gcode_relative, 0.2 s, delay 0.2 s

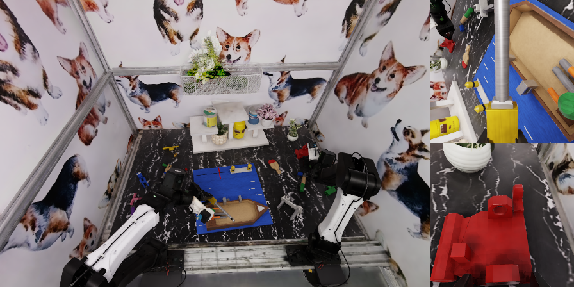R 464 -456 34, 85 -17 -50, -6 -97 23, 43. L 184 99 165, 22 -78 -58, -50 42 -76, 19. Camera -145 74 863, 66 -1 -75, -3 -100 -2

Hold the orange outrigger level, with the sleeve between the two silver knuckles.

T1 G91 G1 X0.3 Y0.0 Z0.0 A0.0 B0.0 C0.0 S43.3
T2 G91 G1 X0.0 Y0.0 Z0.0 A0.0 B0.0 C0.0 S0.0
